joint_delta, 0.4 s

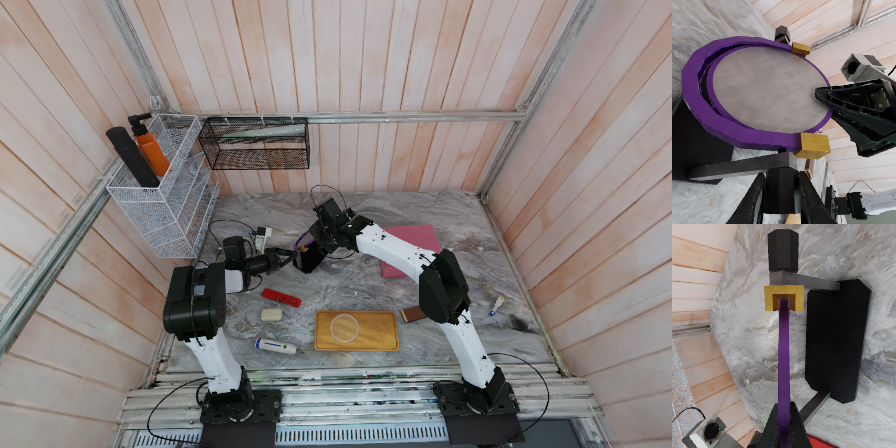R joints 44 131 117 -33 5 84, 451 108 143, 54 41 -74, -46 -59 -66, 6. L joints 6 108 45 31 67 -36, 399 191 109, 43 -88 -22, -27 -35 90, 24. Camera -115 59 895, 63 -1 -78, -3 -100 -1

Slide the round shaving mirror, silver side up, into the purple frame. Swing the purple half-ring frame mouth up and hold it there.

R504529520513510505494 L500500500500500500476
